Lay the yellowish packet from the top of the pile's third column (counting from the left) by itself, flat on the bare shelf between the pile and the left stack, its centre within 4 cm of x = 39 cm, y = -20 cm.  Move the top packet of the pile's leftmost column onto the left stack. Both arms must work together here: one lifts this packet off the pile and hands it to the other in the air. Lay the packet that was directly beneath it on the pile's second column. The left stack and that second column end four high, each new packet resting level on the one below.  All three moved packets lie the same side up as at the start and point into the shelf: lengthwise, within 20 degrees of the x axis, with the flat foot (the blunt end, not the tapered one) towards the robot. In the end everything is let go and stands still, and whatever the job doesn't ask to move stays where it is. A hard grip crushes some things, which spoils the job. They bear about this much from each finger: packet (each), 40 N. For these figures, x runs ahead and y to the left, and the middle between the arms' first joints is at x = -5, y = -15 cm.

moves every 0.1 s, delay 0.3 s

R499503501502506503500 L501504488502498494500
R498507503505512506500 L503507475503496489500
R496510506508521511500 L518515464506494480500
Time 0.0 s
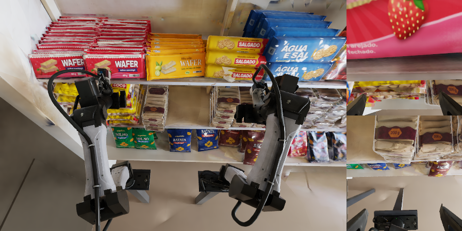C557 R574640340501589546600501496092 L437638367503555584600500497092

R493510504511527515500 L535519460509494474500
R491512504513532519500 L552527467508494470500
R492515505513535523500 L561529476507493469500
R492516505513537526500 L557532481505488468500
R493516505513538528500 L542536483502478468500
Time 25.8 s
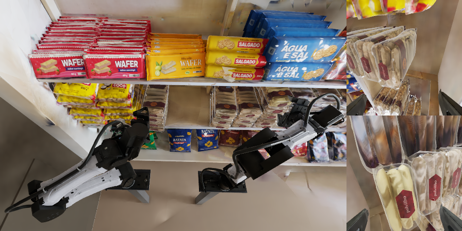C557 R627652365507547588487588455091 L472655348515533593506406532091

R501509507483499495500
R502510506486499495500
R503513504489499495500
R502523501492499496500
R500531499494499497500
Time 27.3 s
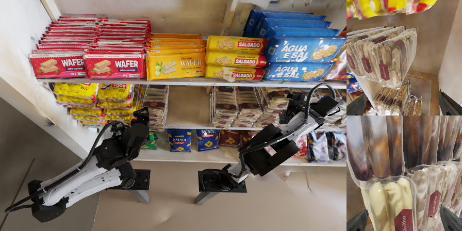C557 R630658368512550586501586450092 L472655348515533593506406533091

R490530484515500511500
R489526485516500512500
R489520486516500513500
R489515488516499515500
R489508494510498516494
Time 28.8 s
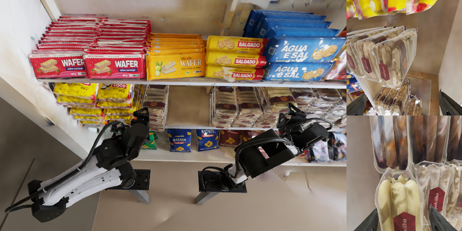C557 R630656362512508599496600493059 L472655348515533593506406533091

R495494501501499499488
R495494501501499499488
R495494500501499499494
R496494499501499499494
R497495499501499499494
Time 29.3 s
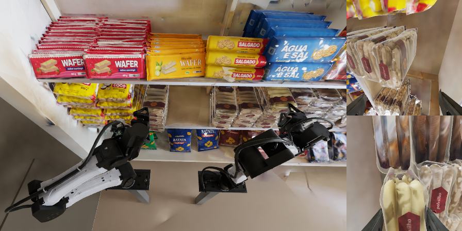C557 R630655362512508599496600493051 L472655348515533593506406533091

R498498500501499500504
R498500500
hold
hold
hold
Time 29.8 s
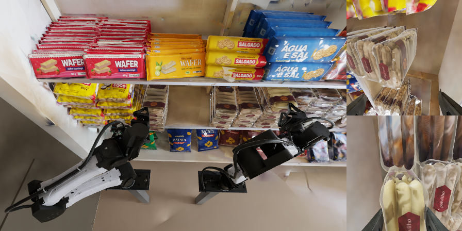C557 R629654362512507599496600494051 L472655348515533593506406533091

hold
hold
R500502500
R500502500
R500503496
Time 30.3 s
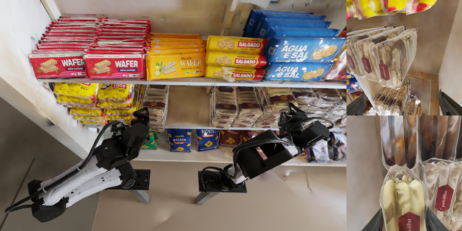C557 R629653362511506599497600494051 L472655348515533593506406533091

R501504492
R500505489
R501504487
R500503490
R499503494
R499503497499500499540
R499502497499500498540
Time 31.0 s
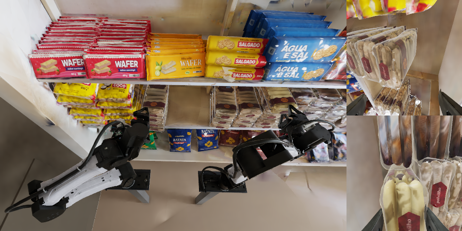C557 R629654359511506599495600494051 L472655348515533593506406533091

R501502498499501498523
R502505498
R503506498
R503506498
R502505499
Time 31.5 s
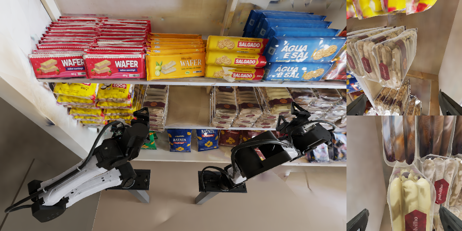C557 R628654359510506599497600495091 L472655348515533593506406533091

R502504499
R501503504
R501503507
R500503508
R500503510
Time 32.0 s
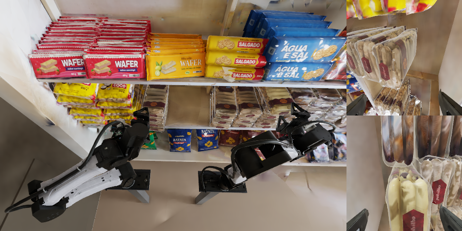C557 R628654358510506599498600494091 L472655348515533593506406533091

R499503513
R500503511
R501502508500500502494
R501500507500500502494
R501499506500500502488
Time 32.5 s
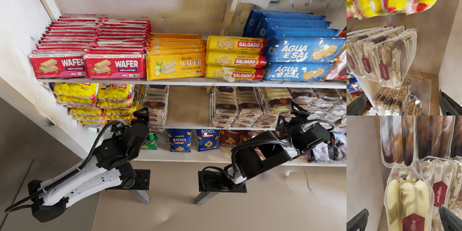C557 R628654360511507599499600493091 L472655348515533593506406533091

R501498506501500502488
R501497506501500502488
R500497506500499502488
R500497506500499502488
R500496506500499501488
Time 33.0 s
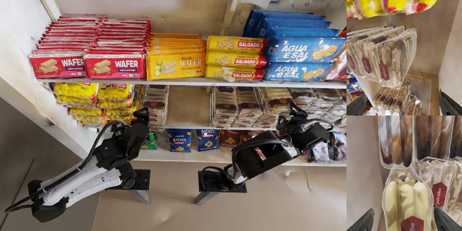C557 R629655360512507599498600494072 L472655348515533593506406533091

R500495506501499500488
R500495506501499500488
R500495506501499500488
R500494506501499500488
R501495505501499500488
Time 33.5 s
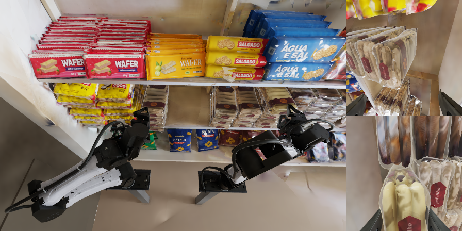C557 R629655360512507599497600493052 L472655348515533593506406533091

R501494504501499500494
R501494503501500500494
R501495502501500500494
R501495501501500499504
R502495500
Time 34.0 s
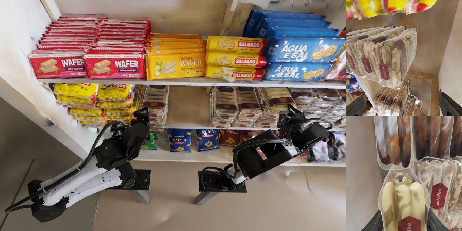C557 R628655362511507599497600493051 L472655348515533593506406533091

R501495500
R501497499
R500498499
hold
hold
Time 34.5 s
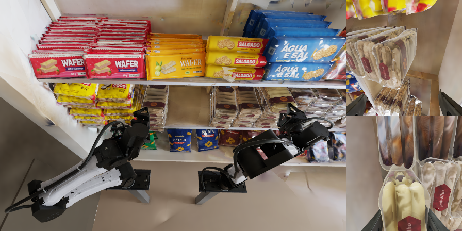C557 R629654362511507599496600494051 L472655348515533593506406533091

R496492499
R492484499499501500500
R477484500
R463483500501502496500
R459491500501502497500
R457507498499503502500
R459517498497504505500
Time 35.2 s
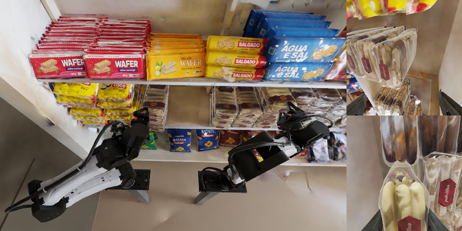C557 R624648363512506599499600494051 L472655348515533593506406533091

R459518498497505505500
R474514497498505503500
R475516498498505503500
R472522499497506504500
R462525499496505505500
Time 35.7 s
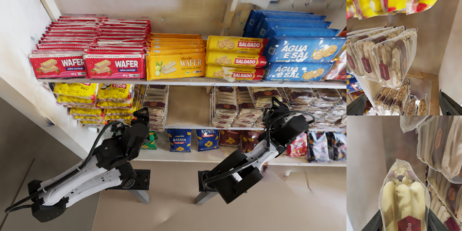C557 R606646364511505599501600495051 L472655348515533593506406533091

R477520498497505503500
R482521499498507503500
R478527500497507503500
R475528500496505503500
R475526499497506503500
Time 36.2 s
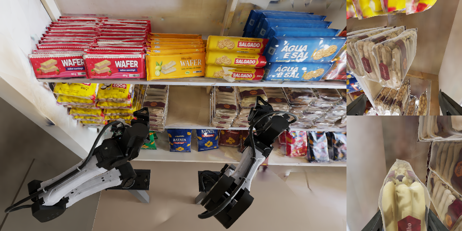C557 R592647366512505599501600495051 L472655348515533593506406533091

R475526500497508502500
R482526499496507502500
R484525498496509502500
R481525498496510502500
R487523498496508501500
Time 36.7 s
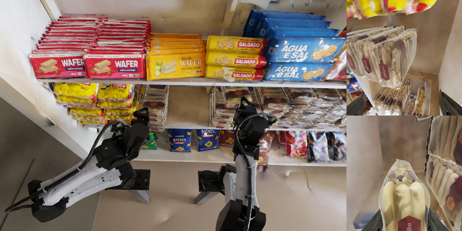C557 R576651368508505600500600495051 L472655348515533593506406533091

R489521497496509501500
R484519497497510500500
R472519496497507500500
R471518496497508500500
R487520497496511499500
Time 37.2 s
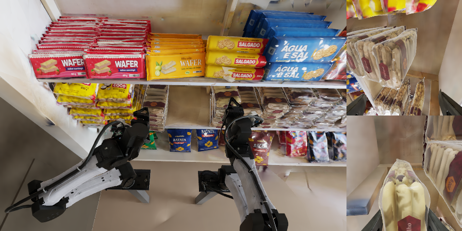C557 R562653369509505599499600495051 L472655348515533593506406533091

R487519498496511499500
R483515497498511499500
R480513497498508499500
R479512497498508499500
R477508498499508500500
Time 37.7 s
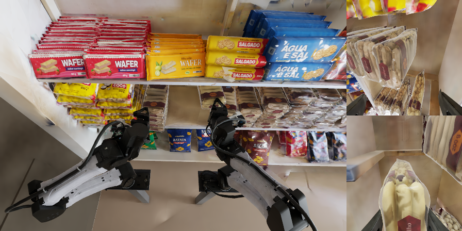C557 R546656369509506599499600494051 L472655348515533593506406533091

R476501498501508501500
R477508498501508501500
R478516498500507501500
R482520498499507499500
R489528498499506499500
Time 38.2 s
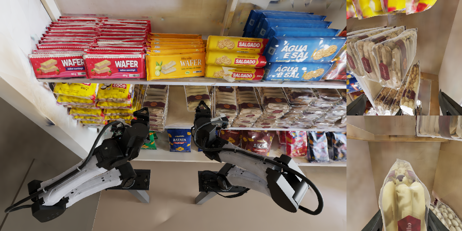C557 R531661369511508599500600492051 L472655348515533593506406533091

R494532498499506500500
R497539498497505499500
R502548496496504497500
R507551495496503497500
R511555493495503495500
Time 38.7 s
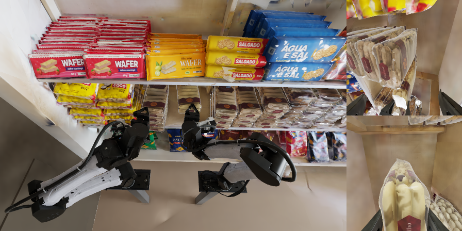C557 R522670370513509599498600492051 L472655348515533593506406533091

R512557492494502494500
R513556492494502495500
R513549492494502494500
R513546492493502495500
R513544492494502496500
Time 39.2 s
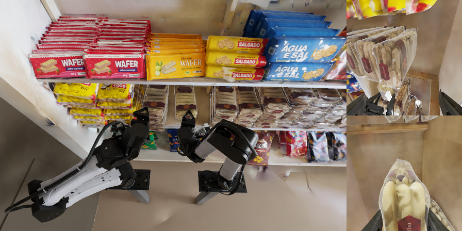C557 R521685371514510599495599491051 L472655348515533593506406533091

R512541492494501496500
R512538492494501496500
R511525493495501497500
R510516494497501497500
R509509495498501498540
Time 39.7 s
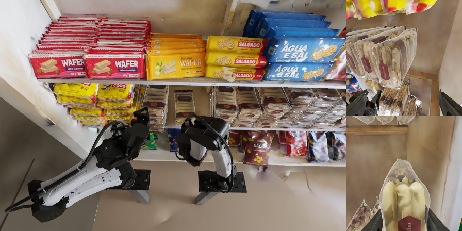C557 R522701370515515598497599486051 L472655348515533593506406533091

R509509495497501497540
R509508495497501496522
R509508495497501495500
R509508495497501495500
R509508495497501495500
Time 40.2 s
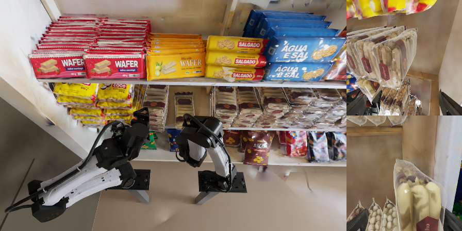C557 R522704370515516598494599485091 L472655348515533593506406533091

R509506495498501496500
R508514495498501496500
R506521497498501497500
R504518490498500498500
R502508485499499499500
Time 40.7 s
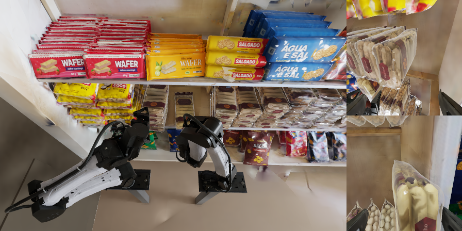C557 R523706369516517597497599483091 L472655348515533593506406533091

R500500483
R501499485500499501500
R502499487
R502498488
R501496490501500501500
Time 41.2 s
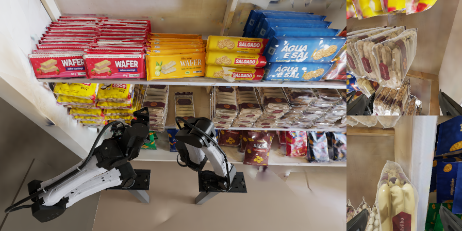C557 R524711364514520597500598480091 L472655348515533593506406533091

R501495491
R500495491
R500494491501499502500
R500493494502500503500
R500493497502500503500
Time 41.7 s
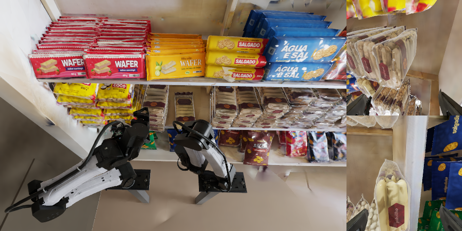C557 R524712360513521597503598479091 L472655348515533593506406533091

R499494499502500503500
R499494499
R499495499
R499496499
R500496500
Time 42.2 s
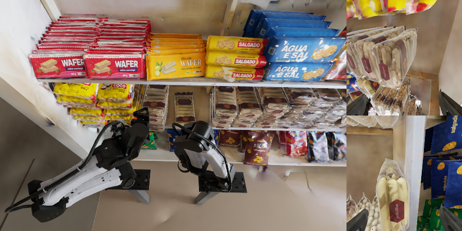C557 R524712359513520597501598480091 L472655348515533593506406533091

R499496500
R500497500
hold
hold
hold
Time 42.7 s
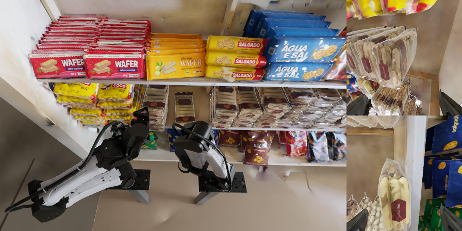C557 R524711359512519597500598481091 L472655348515533593506406533091

hold
R497491502499499499500
R494483504498497499500
R491472508498496500500
R489471509497494499500
R490476515497494499500
R490481521498494499500
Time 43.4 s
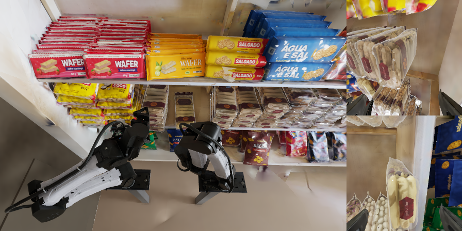C557 R523705359511520597501598480091 L472655348515533593506406533091

R490492527498495498500
R488497530498495498500
R488500529498495498500
R489503526498495498500
R490505520498496498500
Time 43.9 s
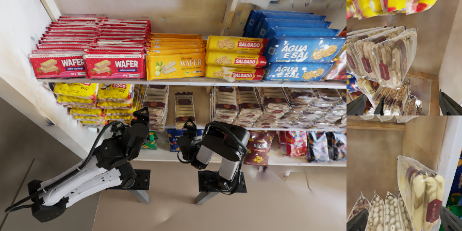C557 R523698365509522597501598478091 L472655348515533593506406533091

R491504515498497498500
R494499501498496499500
R498496490498496499500
R503489477497495500500
R507488467497495501500
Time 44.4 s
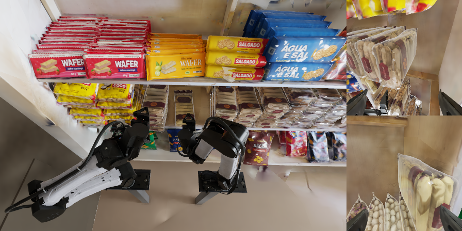C557 R522698371507523597504597476091 L472655348515533593506406533091

R507487471498496503500
R514486475498499504500
R521486475496500503500
R522484477497501505500
R525481485498503507500
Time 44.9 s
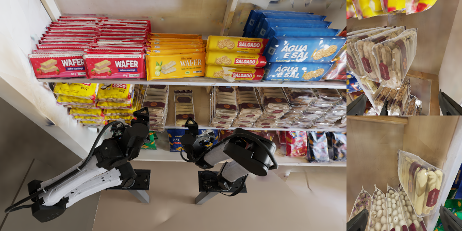C557 R524693359501528596508596472091 L472655348515533593506406533091

R531484491497504505500
R535482493496505505500
R521488497497503505500
R518485499497504507500
R524484499495505505500
